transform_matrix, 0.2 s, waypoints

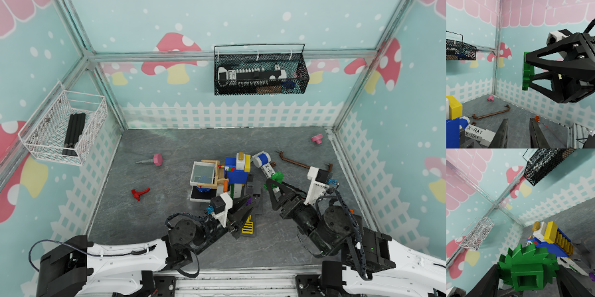R 185 -99 367, 86 50 -8, 30 -63 -71, 62. L 161 -29 316, 53 -81 26, -85 -52 11, 26. Camera -121 48 892, 63 -1 -77, -1 -100 0
right matrix: 0.405 0.302 0.863 0.185 -0.592 -0.632 0.499 -0.099 0.696 -0.713 -0.078 0.367; gripper: 0.062
left matrix: -0.048 -0.849 0.527 0.161 0.273 -0.519 -0.810 -0.029 0.961 0.105 0.257 0.316; gripper: 0.026

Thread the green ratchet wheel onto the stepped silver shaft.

right matrix: 0.384 0.303 0.872 0.187 -0.622 -0.613 0.487 -0.101 0.682 -0.730 -0.047 0.371; gripper: 0.020
left matrix: -0.124 -0.860 0.496 0.159 0.297 -0.509 -0.808 -0.033 0.947 0.047 0.319 0.336
